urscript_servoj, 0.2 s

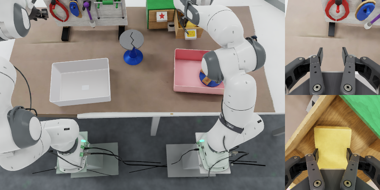R joints 23 28 -17 -84 8 111 -38, 679 -278 123, 0 -1 -100, 70 -72 0, 59. L joints 3 -27 1 -128 -2 131 4, 527 483 343, 49 4 -87, 8 -100 0, 44. Camera -192 -12 1110, 38 1 -92, 0 -100 -1
servoj([0.3966, 0.4935, -0.2882, -1.4729, 0.1322, 1.9417, -0.6560]) # right
rq_move(84) # right
servoj([0.0531, -0.4793, 0.0223, -2.2407, -0.0268, 2.2874, 0.0618]) # left
rq_move(127) # left

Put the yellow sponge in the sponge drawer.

servoj([0.3866, 0.5040, -0.2838, -1.4738, 0.1390, 1.9526, -0.6608]) # right
rq_move(202) # right
rq_move(128) # left
